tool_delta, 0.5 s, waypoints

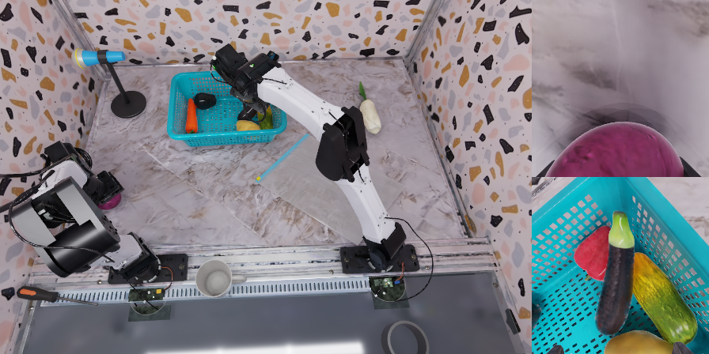R -29 683 632, 8 80 60, 85 25 -46, 60. L -451 817 369, -12 97 21, 74 -5 67, 67. Camera 842, 0 88 47, 100 0 0

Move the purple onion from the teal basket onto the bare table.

R500500500500500500499 L503500498500502499490
